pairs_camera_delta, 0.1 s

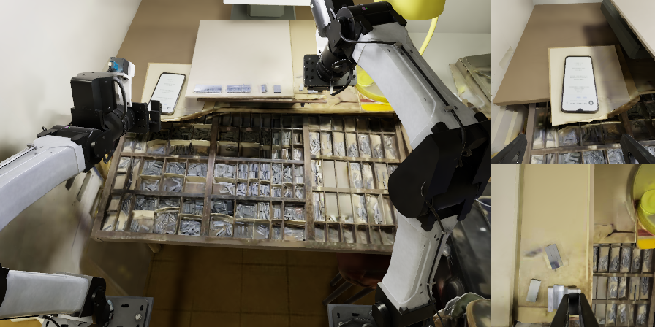R 169 -176 708, 2 11 99, 100 0 -2, 11. L -246 -133 725, 8 -42 90, 99 10 -4, 94. Camera 736, 1 -58 -82

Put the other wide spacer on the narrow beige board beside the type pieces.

R: position x=+2 y=-14 z=-14 rotation rx=+3.6 ry=+0.1 rz=+1.2 grip=-5 | L: position x=+0 y=+0 z=+0 rotation rx=+0.0 ry=+0.0 rz=+0.0 grip=+1
